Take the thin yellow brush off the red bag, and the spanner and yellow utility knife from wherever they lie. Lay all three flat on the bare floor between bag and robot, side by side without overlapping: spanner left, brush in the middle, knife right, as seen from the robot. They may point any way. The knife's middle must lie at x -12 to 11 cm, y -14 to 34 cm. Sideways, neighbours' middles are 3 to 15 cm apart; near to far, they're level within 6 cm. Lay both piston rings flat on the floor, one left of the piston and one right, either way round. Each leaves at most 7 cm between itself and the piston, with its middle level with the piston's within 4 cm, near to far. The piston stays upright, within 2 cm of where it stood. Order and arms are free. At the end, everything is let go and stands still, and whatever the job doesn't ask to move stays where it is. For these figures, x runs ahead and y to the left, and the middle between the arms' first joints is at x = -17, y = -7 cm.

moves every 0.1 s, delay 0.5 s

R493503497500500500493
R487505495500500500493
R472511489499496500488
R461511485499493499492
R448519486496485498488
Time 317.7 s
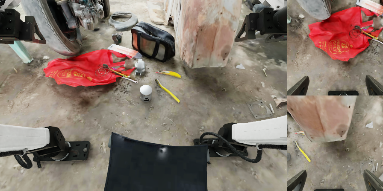C558 R588563346499589546600501500094 L410563341499588547600500502094

R441527490493478497492
R439539501488471494488
R440546510486466491492
R443553522484461488489
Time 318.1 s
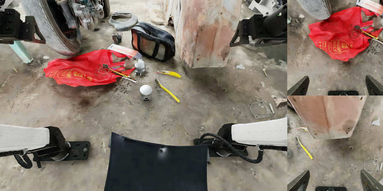C558 R581568344496591541600502505082 L410563341499588547600500502094

R445556526485455485492
R448555530488453483488
R448549535491451483492
R454546542495453484492
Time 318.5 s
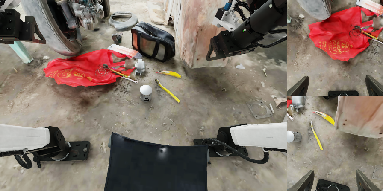C558 R561577340489595529594501533067 L410563341499588547600500502094

R462548545496456484495
R482543548498463485500
R498537550498469487500
R519527549499478491500
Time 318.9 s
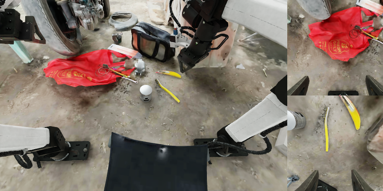C558 R542598347496600503571501570052 L410563341499588547600500502094

R533520547500485494500
R537520534499491495500
R529522523499494496500
R513522510499494497500
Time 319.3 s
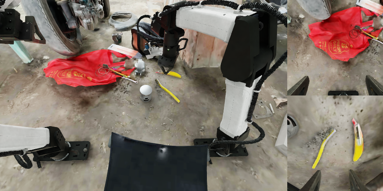C558 R528615362509600499538497592046 L410563341499588547600500502094

R504523502498494497500
R503521498497495497500
R503519497497496497500
R503515496497497497500
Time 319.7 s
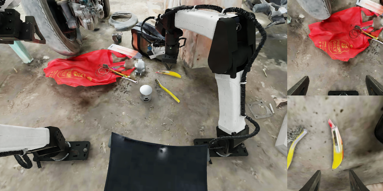C558 R537622376514599501528495596046 L410563341499588547600500502094

R504512495496498497500
R504510495496498497500
R504509495496498497500
R504509494496498497500
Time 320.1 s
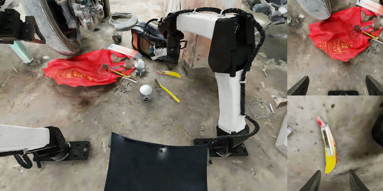C558 R538626379514599504525493597046 L410563341499588547600500502094

R504509494495498497500
R504509493495498496500
R504509493495498496500
R504508494495498497500
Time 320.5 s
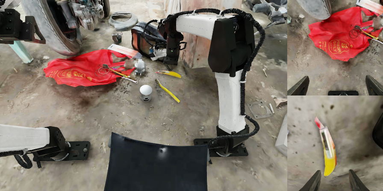C558 R538628379513599504525492597046 L410563341499588547600500502094

R504508494495498497500
R504507494496498497500
R504507494496498497500
R504507494496498497500
R504507494496498497500
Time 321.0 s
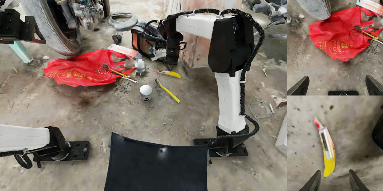C558 R538628379513599504525492597046 L410563341499588547600500502094

R504507494496498497500
R504507494496498497500
R503506494496498497500
R503503494497499498500
R502500495497499498500
R502499495
R501498495
R501498495
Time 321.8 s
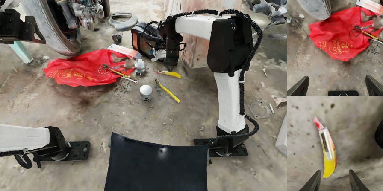C558 R538629379515599503524493597046 L410563341499588547600500502094

R501497495
R501497495
R501497495
R501500494
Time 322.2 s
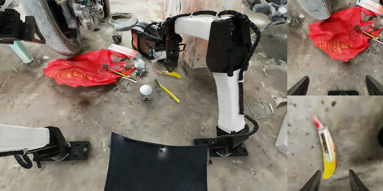C558 R539631379515599503523494597046 L410563341499588547600500502094

R500502493498498500500
R499505494499497500500
R499508493499496500500
R497507496501496501500
R495505500503496501500
R494504504504497502500
R494503507505498502500
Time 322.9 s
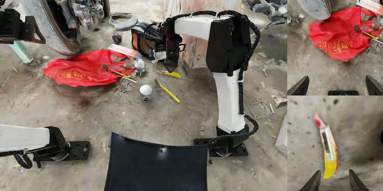C558 R539631378516599501522495597046 L410563341499588547600500502094

R495503507505499503500
R496504506504500502500
R496505506504500502500
R496505507504500502500
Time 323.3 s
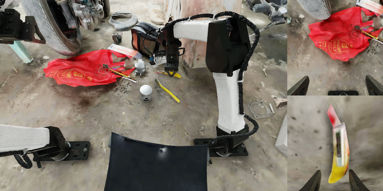C558 R540635374518598497519499598046 L410563341499588547600500502094

R496508506504500502500
R497509505503500502500
R497510505503500502500
R497511505503500502500
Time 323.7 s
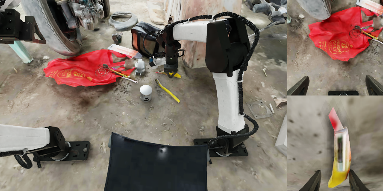C558 R540637375518598498518498598046 L410563341499588547600500502094

R500500500500500500500
R500500500
hold
hold
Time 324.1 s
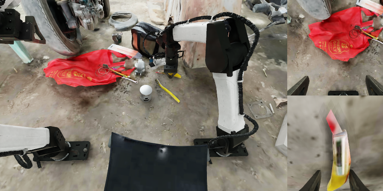C558 R539638375517598499518498598046 L410563341499588547600500502094

R500500501501500500460
R500500501501500500460
R499500501500500500473
R499500501500500501473
R499500501501500501473
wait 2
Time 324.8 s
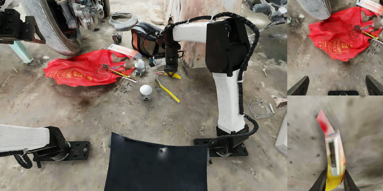C558 R539638375518598499517498598028 L410563341499588547600500502094

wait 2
R499493500
R498486500
R489475490501502501490
R481464480501503501490
R466450465502507501490
R456437456504511503490
R448429452507516505490
R445429451508520507490
R441435455507524509490
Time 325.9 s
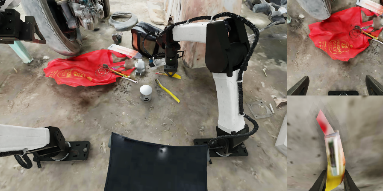C558 R539638374518598499517498599028 L410563341499588547600500502094

R438441457506527511490
R435454458504528512490
R434467458501528511490
R443493452496527507490
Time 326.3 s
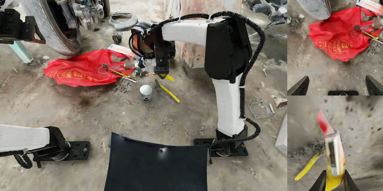C558 R524626361518598501519495598028 L410563341499588547600500502094

R453518447493526503490
R469538440490524497490
R477546438490523495490
R483548446492521495490
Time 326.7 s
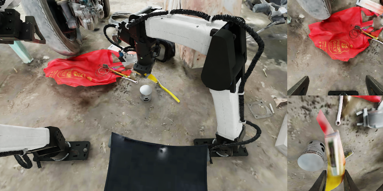C558 R501610349508599509536489593028 L410563341499588547600500502094

R484548455495519496490
R486541472497515499490
R488536483499512501490
R490528493499509502490
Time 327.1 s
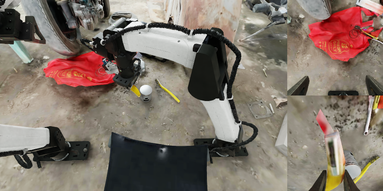C558 R486615332509600503551493586028 L410563341499588547600500502094

R491522497500508503490
R491518499500506503490
R493515498499505503490
R493513498499504502490
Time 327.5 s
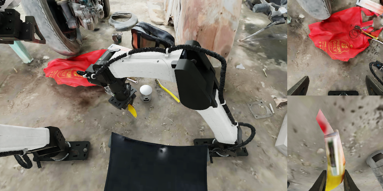C558 R484630317518598496559493580028 L410563341499588547600500502094

R494511497499504502490
R494511497499504502490
R494511497499504502490
R495511497499504502490
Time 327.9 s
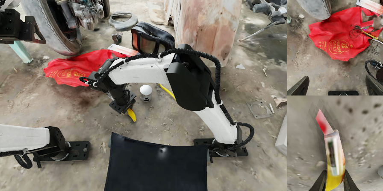C558 R483637317518598496563492578028 L410563341499588547600500502094

R495510497499504502490
R495510497499504502490
R495510497499504502490
R495510497499504502490
R495510497499504502490
R496505499499504502490
R498500500499504502490
R498500500499504502514
R498499500499504502509
R497492499499503502517
R500500500500500500508
R500500500500500500505
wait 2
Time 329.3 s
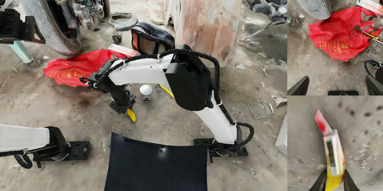C558 R483638317517598496563492577033 L410563341499588547600500502094

R500492499
R500485499
R499471500 L504505504500500500488
R499458500500500501500 L509510507500500500488
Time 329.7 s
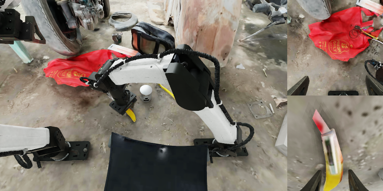C558 R483637317517598496563492577044 L410563341499588547600500502094

R498454511501502503500 L519524516500500500482
R501456520501503503500 L526533523501499500488
R510452534502506504500 L533543532500491501482
R519449546503508504500 L535546539500483501488
R541447545504512504500 L537552546496469501482
R556441538505513506500 L535559549491458500487
R570436524508514507512 L535562548488447498482
